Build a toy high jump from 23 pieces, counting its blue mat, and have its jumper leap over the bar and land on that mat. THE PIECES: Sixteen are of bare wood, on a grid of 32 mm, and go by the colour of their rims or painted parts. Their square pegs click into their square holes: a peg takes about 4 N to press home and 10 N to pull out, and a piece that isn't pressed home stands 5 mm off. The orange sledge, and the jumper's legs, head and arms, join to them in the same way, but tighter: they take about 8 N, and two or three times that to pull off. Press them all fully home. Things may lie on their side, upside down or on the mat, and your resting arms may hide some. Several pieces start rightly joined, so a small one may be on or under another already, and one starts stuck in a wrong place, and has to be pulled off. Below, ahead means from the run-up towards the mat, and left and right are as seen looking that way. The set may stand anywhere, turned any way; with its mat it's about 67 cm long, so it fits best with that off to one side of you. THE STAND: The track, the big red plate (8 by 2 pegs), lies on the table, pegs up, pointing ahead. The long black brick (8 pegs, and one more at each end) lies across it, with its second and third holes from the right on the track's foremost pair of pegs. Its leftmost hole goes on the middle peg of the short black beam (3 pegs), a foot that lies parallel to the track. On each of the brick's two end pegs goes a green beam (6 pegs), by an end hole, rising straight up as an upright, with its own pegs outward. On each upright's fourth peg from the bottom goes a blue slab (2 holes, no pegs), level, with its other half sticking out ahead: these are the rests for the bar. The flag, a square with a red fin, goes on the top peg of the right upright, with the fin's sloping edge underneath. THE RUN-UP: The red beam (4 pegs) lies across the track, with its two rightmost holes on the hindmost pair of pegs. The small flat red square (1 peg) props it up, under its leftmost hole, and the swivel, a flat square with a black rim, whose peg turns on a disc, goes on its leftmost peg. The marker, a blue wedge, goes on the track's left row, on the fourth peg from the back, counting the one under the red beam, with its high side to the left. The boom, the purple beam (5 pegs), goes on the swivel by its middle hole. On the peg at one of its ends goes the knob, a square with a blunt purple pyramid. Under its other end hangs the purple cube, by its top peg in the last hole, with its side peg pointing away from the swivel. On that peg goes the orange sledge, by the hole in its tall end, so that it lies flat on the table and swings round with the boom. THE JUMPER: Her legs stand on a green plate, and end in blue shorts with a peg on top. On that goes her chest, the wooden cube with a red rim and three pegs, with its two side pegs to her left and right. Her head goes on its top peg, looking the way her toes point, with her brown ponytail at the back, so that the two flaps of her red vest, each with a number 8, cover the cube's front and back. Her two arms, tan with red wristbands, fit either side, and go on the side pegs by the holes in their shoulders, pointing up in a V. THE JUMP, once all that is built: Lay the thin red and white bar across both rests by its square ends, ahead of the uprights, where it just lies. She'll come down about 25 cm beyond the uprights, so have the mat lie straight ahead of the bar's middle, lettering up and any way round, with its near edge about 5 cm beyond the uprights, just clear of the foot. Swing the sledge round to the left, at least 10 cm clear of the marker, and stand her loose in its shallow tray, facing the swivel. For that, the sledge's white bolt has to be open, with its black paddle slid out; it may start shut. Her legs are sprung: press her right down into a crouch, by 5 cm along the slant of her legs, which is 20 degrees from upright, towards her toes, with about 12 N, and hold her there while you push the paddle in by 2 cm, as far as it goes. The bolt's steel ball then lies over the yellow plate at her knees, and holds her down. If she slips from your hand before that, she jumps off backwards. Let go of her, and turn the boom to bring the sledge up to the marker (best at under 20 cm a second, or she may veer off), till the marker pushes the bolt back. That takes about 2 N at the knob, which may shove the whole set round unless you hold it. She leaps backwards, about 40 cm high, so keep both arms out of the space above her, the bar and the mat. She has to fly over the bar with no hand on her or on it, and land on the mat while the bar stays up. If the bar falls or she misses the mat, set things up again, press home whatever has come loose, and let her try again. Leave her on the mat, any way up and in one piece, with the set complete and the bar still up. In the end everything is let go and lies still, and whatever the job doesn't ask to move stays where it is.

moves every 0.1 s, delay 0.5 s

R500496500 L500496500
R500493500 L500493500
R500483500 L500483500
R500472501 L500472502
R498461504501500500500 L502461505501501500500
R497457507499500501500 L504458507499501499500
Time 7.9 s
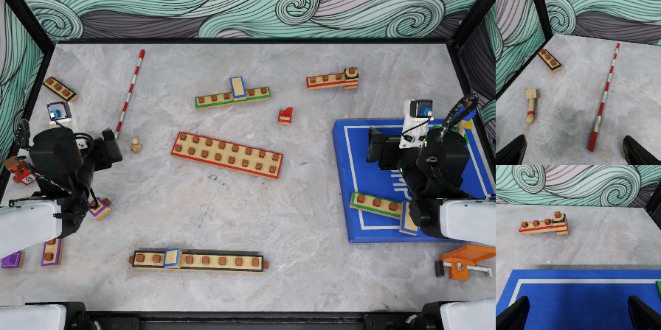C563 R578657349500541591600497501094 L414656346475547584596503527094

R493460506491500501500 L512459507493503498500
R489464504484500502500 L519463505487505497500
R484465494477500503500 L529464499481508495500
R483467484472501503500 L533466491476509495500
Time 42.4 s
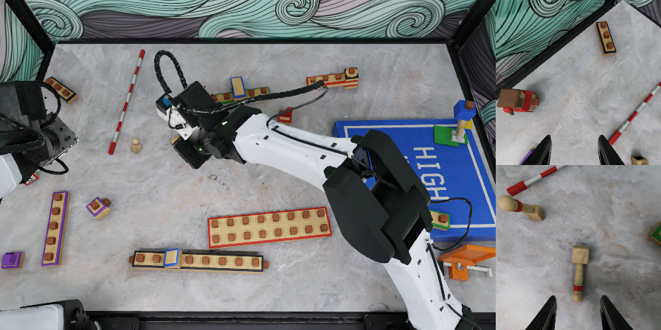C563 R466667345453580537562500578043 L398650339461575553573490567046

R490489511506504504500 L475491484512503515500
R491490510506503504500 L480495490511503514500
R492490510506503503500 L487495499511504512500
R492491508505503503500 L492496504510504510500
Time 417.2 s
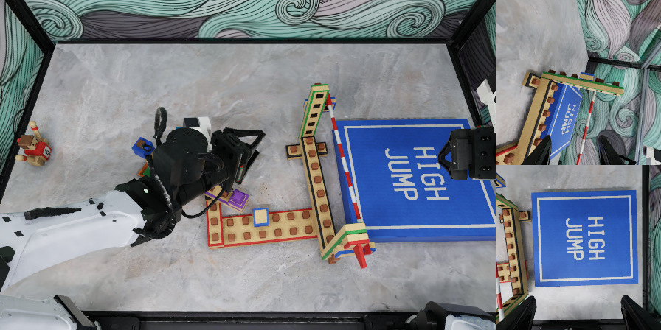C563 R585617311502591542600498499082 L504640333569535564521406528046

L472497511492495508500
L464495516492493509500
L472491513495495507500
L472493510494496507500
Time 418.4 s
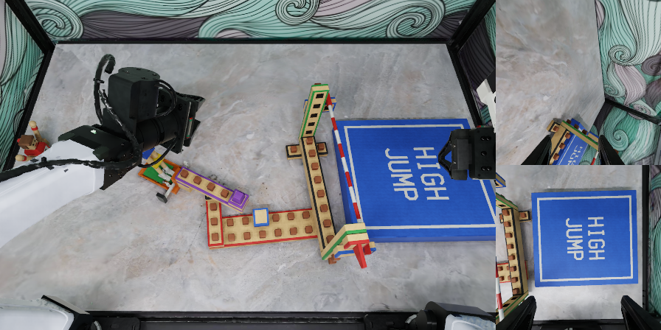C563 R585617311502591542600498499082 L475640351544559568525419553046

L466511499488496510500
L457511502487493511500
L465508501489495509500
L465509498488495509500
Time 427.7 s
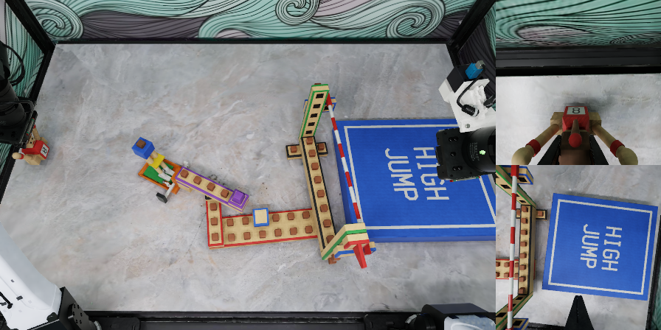C563 R575620314496590544599497515000 L377663345475597499503502600026

R463510520507486495500 L537453500505505502490
R463511519508486494500 L536455498505504502490
R461511518508486494500 L537456496504504502490
R474508514506490496500 L525463497504502502490
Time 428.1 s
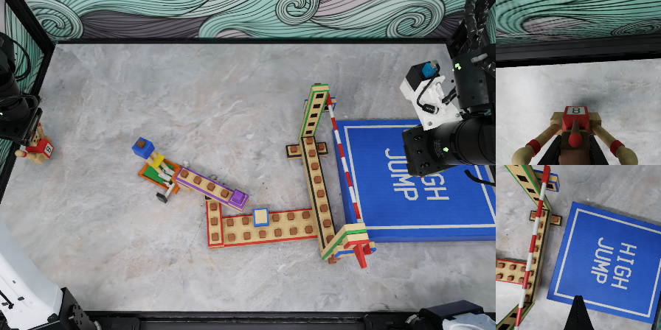C563 R564623319492588547595493530000 L383659345476597497508505600026

R473507514506490496500 L525462496505502502490
R469508513507490495500 L527462494505503502490
R459510511508486494500 L533458493505504502490
R470509510506490495500 L526462496506503502490
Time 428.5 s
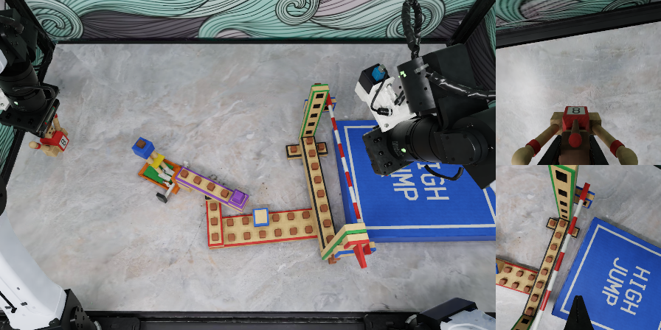C563 R551627323487586549589488545000 L395651345476597499516505599026

R472508510507491495500 L526462495506503502490
R469508509508490495500 L526463492505503502490
R459510508508487494500 L531460491505504502490
R469509507506490495500 L524463493506503501490
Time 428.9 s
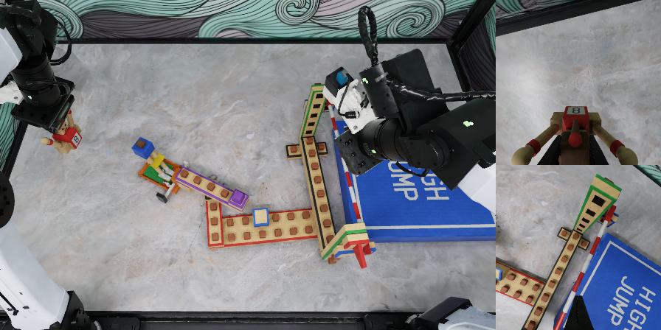C563 R541629325484584551582483554000 L405645344476597500522506597026

R470508508507491495500 L526464491506503501490
R467505507509491496500 L527466489505503501490
R457505506510488496500 L533466488505505501490
R467503506508491497500 L526469490505504501490
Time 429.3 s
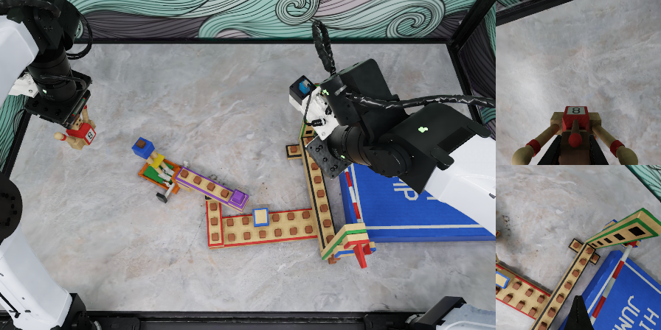C563 R530631326481582553574476563000 L415640343476597502528505596026

R467502507509491497500 L525474490505503500490
R464500507511491497500 L525478490505503500490
R455501504512488496500 L530480489505504500490
R464500505510491497500 L525480491505503500490
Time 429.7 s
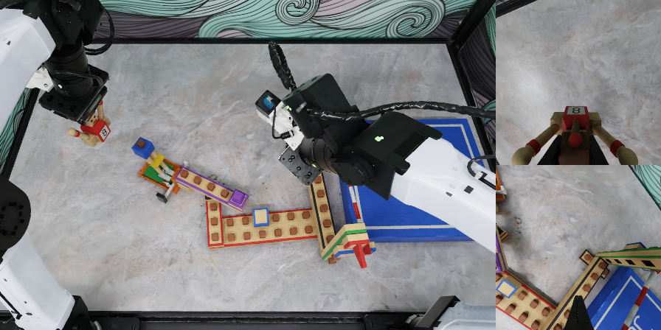C563 R519636326479581554565470570000 L425634342476597505535504594026

R466500505510492498500 L519484492505502500490
R464500504511492498500 L512488494505500499490
R456503501512489497500 L512492495505500499490
R464502501510491498500 L509492495505499499490
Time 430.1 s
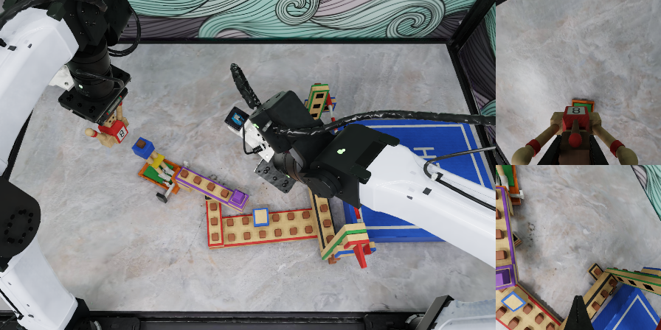C563 R509640325476580555555464575000 L435632340477597506541504591026

R466503501510491498500 L507491497505499499490
R464502501511491498500 L502490499506499499490
R456505498512489497500 L500491499505498499490
R464504498510492498500 L500490499505498499490
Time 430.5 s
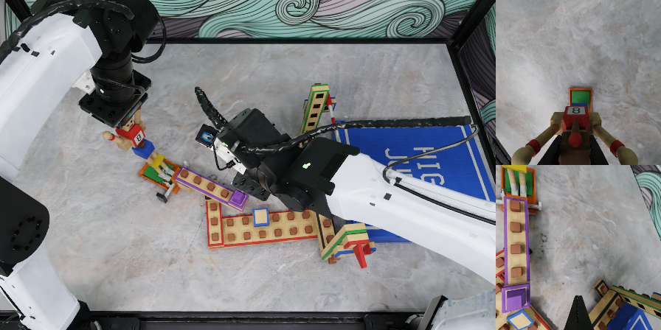C563 R498643323474577558545457578000 L442633338477597507546505589026

R466505498510492498500 L500489499505498499490
R466505498511492498500 L500489499505499499490
R458508495512490498500 L500489499505499499490
R466506495509492499500 L500489499505499499490
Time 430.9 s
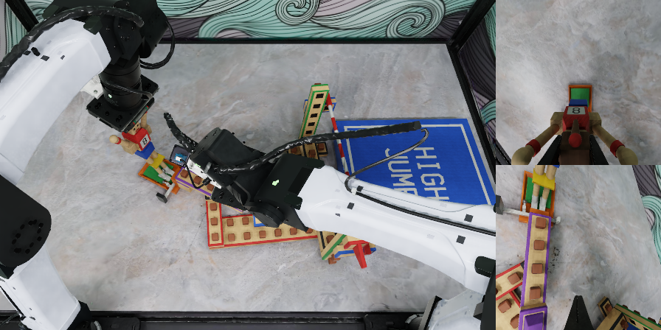C563 R488647321470575560534450580000 L445634337477597507547505588026

R467507495510491499500 L500489499504499500490
R466506495511491499500 L500489499504499500490
R459509493512490499500 L499491499503499500490
R466508493510492499500 L499493500
